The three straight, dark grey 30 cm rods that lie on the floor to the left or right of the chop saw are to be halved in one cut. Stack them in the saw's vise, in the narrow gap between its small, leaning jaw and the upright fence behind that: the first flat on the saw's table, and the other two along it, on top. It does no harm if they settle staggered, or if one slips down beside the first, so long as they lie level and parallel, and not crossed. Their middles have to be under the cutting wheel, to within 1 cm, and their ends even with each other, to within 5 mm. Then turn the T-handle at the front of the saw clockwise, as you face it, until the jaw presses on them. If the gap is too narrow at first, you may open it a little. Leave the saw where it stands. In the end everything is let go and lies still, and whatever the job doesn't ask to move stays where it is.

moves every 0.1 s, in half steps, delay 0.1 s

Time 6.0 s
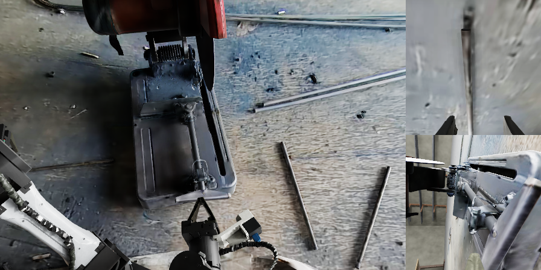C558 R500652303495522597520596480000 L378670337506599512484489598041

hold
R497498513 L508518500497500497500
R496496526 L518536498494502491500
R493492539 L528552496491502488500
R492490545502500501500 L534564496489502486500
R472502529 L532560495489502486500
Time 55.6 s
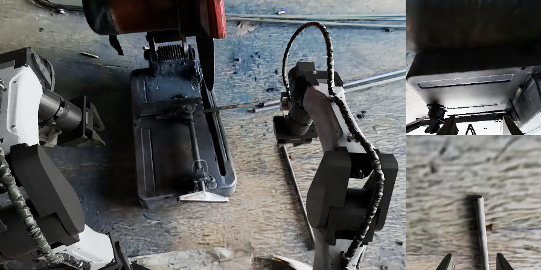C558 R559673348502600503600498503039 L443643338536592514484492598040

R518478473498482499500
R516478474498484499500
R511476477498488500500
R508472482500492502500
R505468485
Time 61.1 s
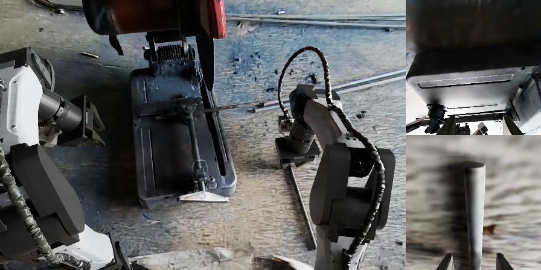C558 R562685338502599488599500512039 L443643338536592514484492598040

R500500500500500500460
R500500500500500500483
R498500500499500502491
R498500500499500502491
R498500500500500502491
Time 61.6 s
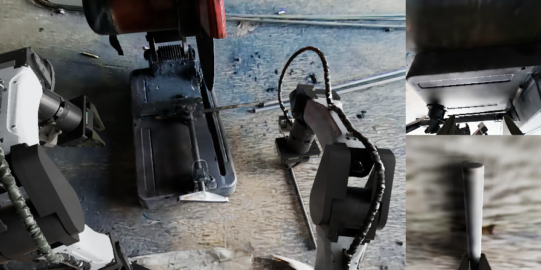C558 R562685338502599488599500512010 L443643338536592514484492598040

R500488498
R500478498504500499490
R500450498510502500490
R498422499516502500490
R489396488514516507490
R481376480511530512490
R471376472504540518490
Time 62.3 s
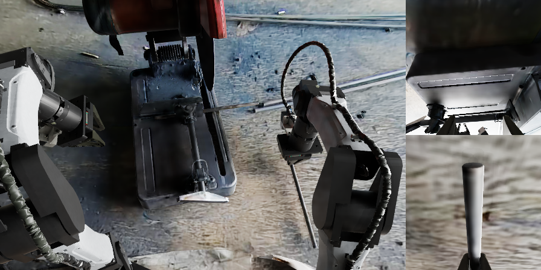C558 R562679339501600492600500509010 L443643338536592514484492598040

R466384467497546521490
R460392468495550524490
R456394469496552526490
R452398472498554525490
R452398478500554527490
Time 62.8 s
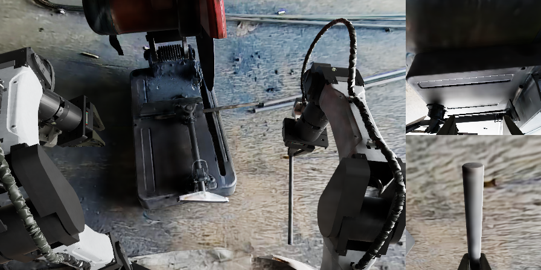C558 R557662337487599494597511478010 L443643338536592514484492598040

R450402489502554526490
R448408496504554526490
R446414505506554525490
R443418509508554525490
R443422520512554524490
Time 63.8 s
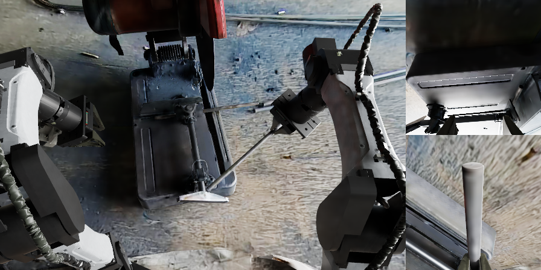C558 R542647346470594515560531426010 L443643338536592514484492598040

R435462571527554520490
R433460584531554517490
R437462589532554515490
R442464594536554512490
R458466576529540510490
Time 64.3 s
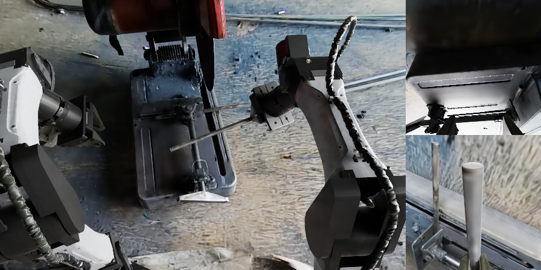C558 R532648356471591531535540415010 L443643338536592514484492598040

R466478574527536508490
R472484572524530507490
R472494574524528505490
R477492561519520504490
R478484556519512504490
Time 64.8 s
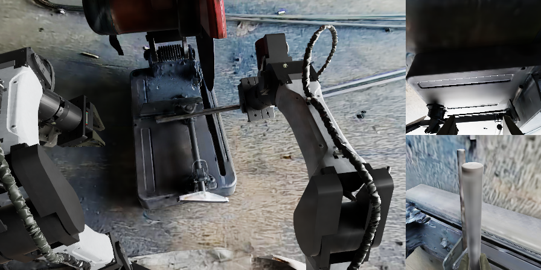C558 R526652366478588542517546413010 L443643338536592514484492598040

R482476554519508504491
R484472555521506503491
R486474544519502504491
R484478539517500504491
R482478537517500502491
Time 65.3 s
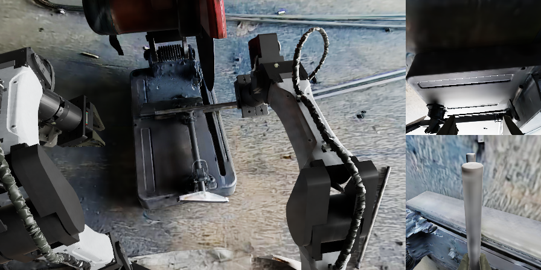C558 R525653370480587545513548413010 L443643338536592514484492598040

R482478539517500502491
R481478541517500502491
R481478540517498502491
R484478535515498503490
R484478526515498503490
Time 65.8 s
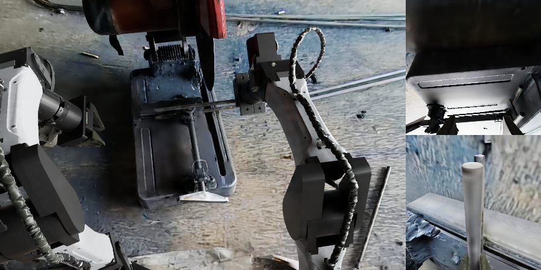C558 R525654373480587546513549414010 L443643338536592514484492598040

R485478522513498503491
R487478522513498503491
R487478522513498503491
R487478522513498503491
R486478520513498501491
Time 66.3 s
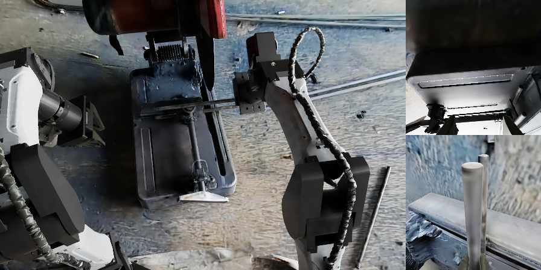C558 R525654374479586547513550414010 L443643338536592514484492598040

R489480515511500502491
R493484512509500502491
R497490507
R502492501
R504496499
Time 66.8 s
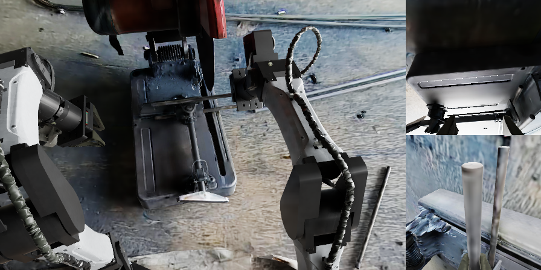C558 R523652376478583551513554417010 L443643338536592514484492598040

R503498497
R503498497
R503498495
R503498495
R501498496
R501496496
R501494498
R501494498
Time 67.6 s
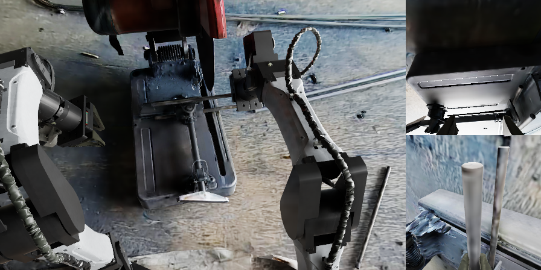C558 R523653376478584551513554417010 L443643338536592514484492598040

R500498500
R498502500498500499491
R497506503
R497510505
R499514506
R498518509
R498524509496500499491
R498528509
R496534509494500499491
R496544507491498498491
R496552507489498498491
R497558505489498498491
R497552503489498498491
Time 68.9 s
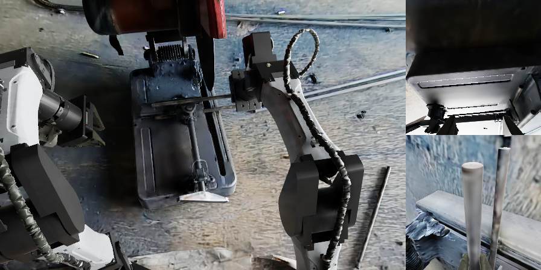C558 R522655377478584550513553416010 L443643338536592514484492598040

R497548503491500498491
R497546503491500498491
R497548503491498498491
R497546503491498498491
R495548503491498498491
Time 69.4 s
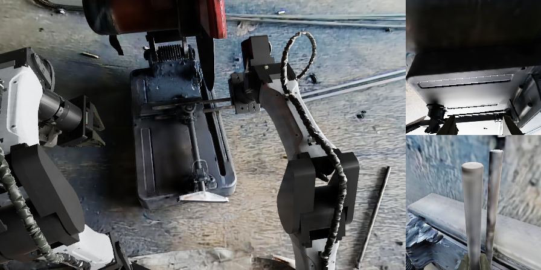C558 R522659377479585548513551415010 L443643338536592514484492598040

R495546505491498498491
R495540505493498497491
R497534503494498499491
R496530501494498499491
R496528501494498499491
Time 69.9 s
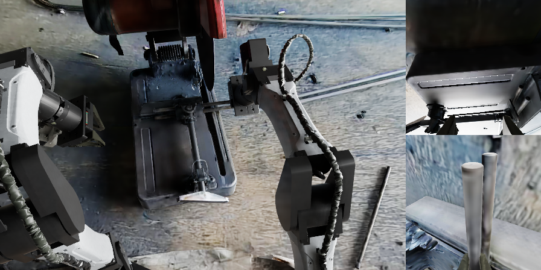C558 R522662378479586546513550414010 L443643338536592514484492598040

R496528501493500497491
R497528503493500497491
R498526500
R498520499
R498510500
hold
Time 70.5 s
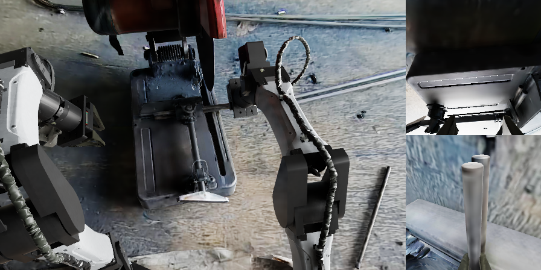C558 R522665378479588544514547413010 L443643338536592514484492598040

R498496500
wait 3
R500500500
R500504502
R500504502500500500514
R500504502500500500513
R500504502500500500511
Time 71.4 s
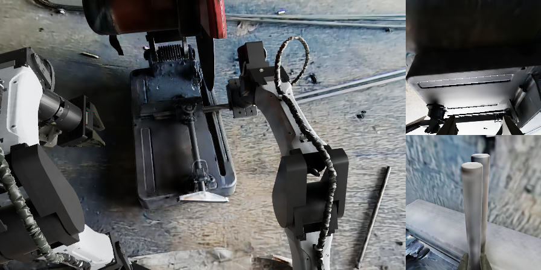C558 R522665378479587544513547413016 L443643338536592514484492598040

R501512498
R501514496
R501514496
R501498487498498499518
R503482479498498499518
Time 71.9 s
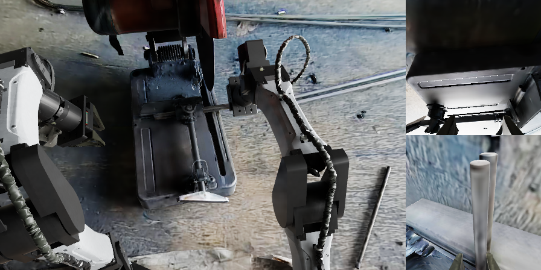C558 R522664379479587545513548413026 L443643338536592514484492598040

R518458465496496499510
R534428453495494497500
R557418445496486493500
R579420442496482491500
R586444445493482489500
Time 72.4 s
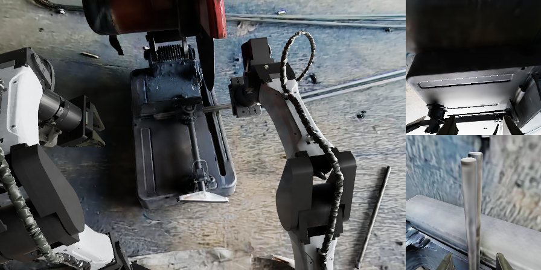C558 R524660375479588542516546413039 L443643338536592514484492598040

R589476440489478486500
R583496435484474485500
R582498431484470485500
R585488433486468485500
R587482432487468487500
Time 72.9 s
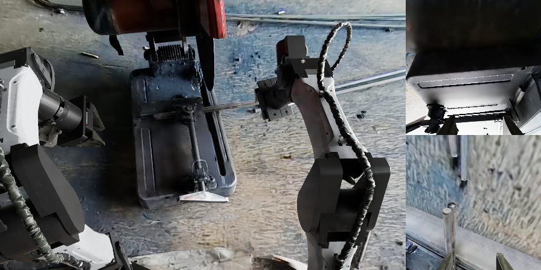C558 R544659367481592534530538413039 L443643338536592514484492598040

R585480433489468486500
R582482431489468486500
R580482432489468486500
R580482430489470486500
R580486430487470487500
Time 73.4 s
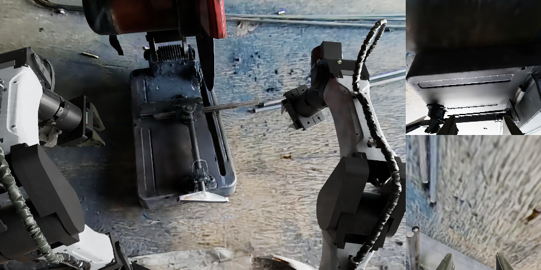C558 R559660360484595526544531416039 L443643338536592514484492598040

R580488430487472489500
R580490430487472487500
R582492429487472487500
R582496427487472487500
R579500426487474487500
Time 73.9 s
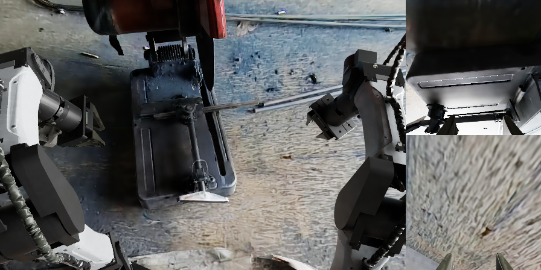C558 R576661353487597520557524421039 L443643338536592514484492598040

R579504424485474487500
R579500426487474489500
R580496430489474488500
R578500428487476489500
R577502426485476489500
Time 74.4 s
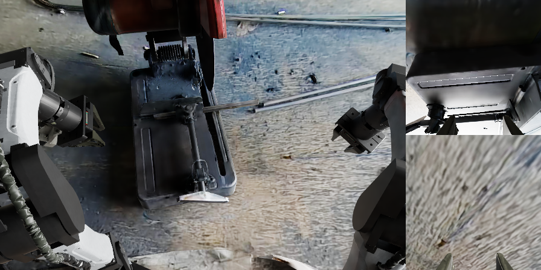C558 R593665344491599514567516428039 L443643338536592514484492598040

R575502427485476489500
R573506427483474490500
R573512427484474492500
R567516429482476492500
R548516441483480496500
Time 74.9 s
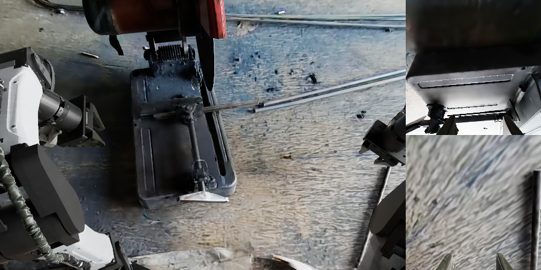C558 R609666335498599510576508435039 L443643338536592514484492598040

R537520448483482498500
R530522454484484500500
R529518456485486499500
R527514459485488499500
R526508461487490499500
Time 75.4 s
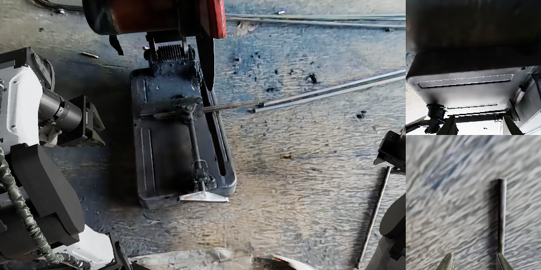C558 R617669329501600506581503441039 L443643338536592514484492598040

R522508464490492500500
R517508467490494500500
R513508470490494500500
R514510472490494500500
R514510472490494502500
